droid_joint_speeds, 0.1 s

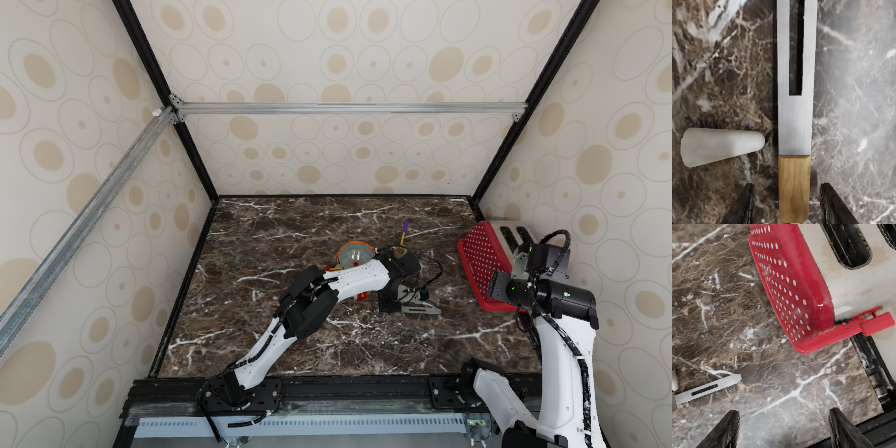R joints -20 50 63 -70 2 3, 195 -380 232, 49 -21 -84, -39 -92 0, 60. L joints -58 134 108 -54 7 34, 241 -126 22, -1 -21 -98, -100 6 0, 41. Camera -120 66 885, 63 -2 -77, -2 -100 1

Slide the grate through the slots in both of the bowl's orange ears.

[0.00, 0.00, 0.00, 0.00, 0.00, 0.00, 0.35, 0.02, -0.01, -0.02, 0.02, 0.00, 0.02, 0.55]
